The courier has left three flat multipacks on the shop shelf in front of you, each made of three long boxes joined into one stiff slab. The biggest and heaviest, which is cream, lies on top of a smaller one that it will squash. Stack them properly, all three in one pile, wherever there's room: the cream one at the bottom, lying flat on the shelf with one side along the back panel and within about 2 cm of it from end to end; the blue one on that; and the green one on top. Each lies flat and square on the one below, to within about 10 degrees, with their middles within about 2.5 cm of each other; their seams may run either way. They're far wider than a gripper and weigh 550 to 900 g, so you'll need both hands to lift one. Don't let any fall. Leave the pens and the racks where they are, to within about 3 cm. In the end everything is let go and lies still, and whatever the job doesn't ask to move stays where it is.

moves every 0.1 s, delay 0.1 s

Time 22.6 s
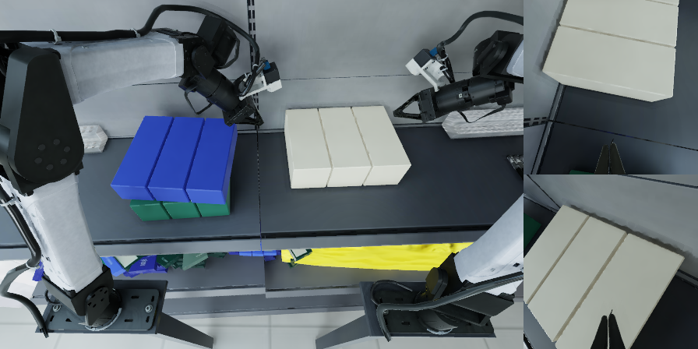C554 R578605373440569541575529559000 L497605366563577513524497403000

R464504476504490495500 L453480504500481498500
R464505476503490494500 L452484504502482498500
R466505476503491494500 L451488504502482499500
R467506477503492493500 L451492503502482499500
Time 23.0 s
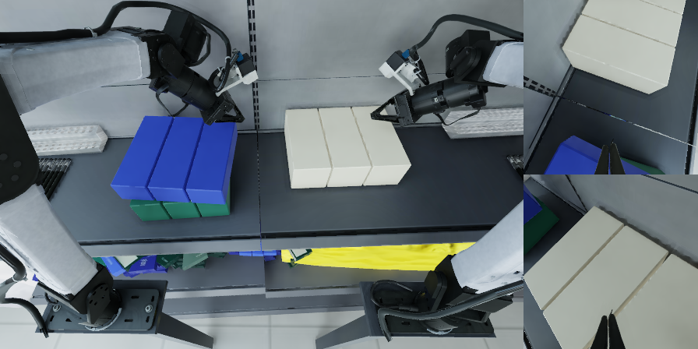C554 R563604369436567538566522572000 L486601363563575520538493408000

R468507477503492493500 L450494503502482499500
R469508478503493492500 L450495502503482499500
R470509478503493492500 L450496502503483500500
R470510478503494492500 L450496502503483500500
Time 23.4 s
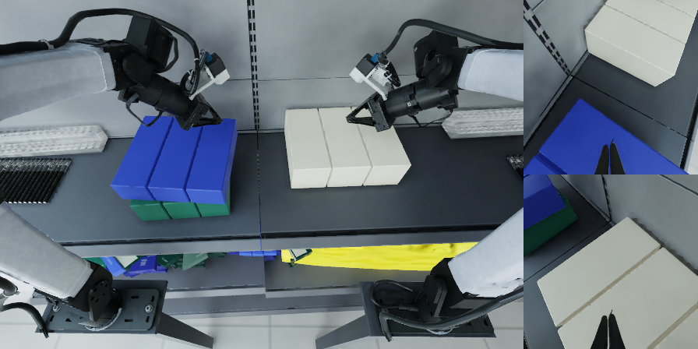C554 R546604365434567533554512584000 L471600361562572530552491415000

R471510479503494492500 L449497502503483499500
R472510479502494492500 L449497501503483499500
R474510480502494492500 L450497500502483499500
R474510481503495492500 L451497500501483499500
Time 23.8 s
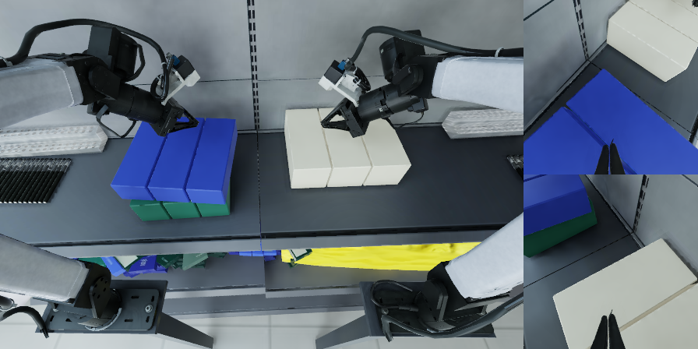C554 R531604361432568529542503591000 L458600359560570539563489423000

R474510482504495492500 L450498500501483498500
R475511483503495491500 L450498499500483498500
R476511484503495491500 L450499498500484498500
R476511487504495491500 L451498497500484498500
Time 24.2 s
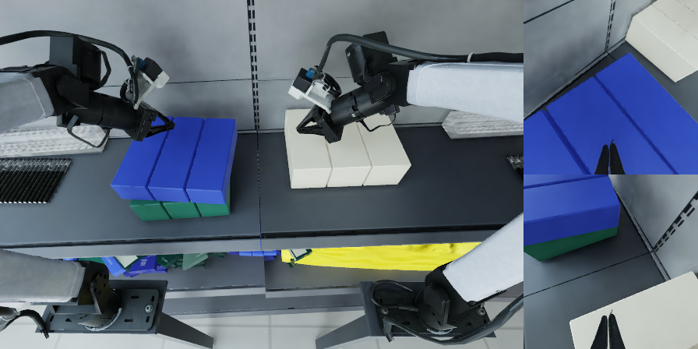C554 R518604357431568525531497595000 L447600358558567546572485432000

R474510491505495491500 L451501495498484497500
R473510494506495491500 L452502494498484497500
R473510496506494491500 L452502494498485497500
R474510497506496491500 L454504494497487498500
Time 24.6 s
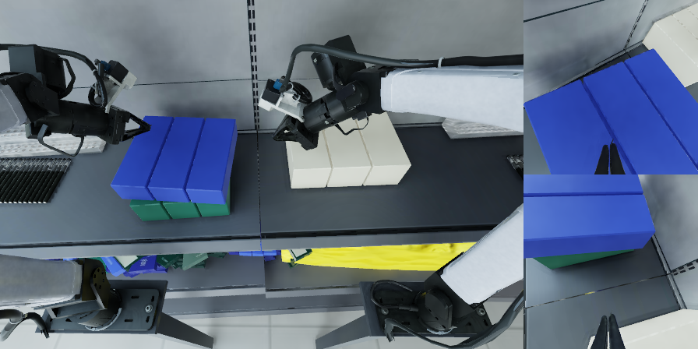C554 R504605352431570520519490598000 L434600356555565553580478444000

R478510498505498492500 L458505495497490499500
R483510499504499493500 L463507496498492500500
R489509502503501493500 L467507498498494501500
R495509504503502494500 L472507499498495502500
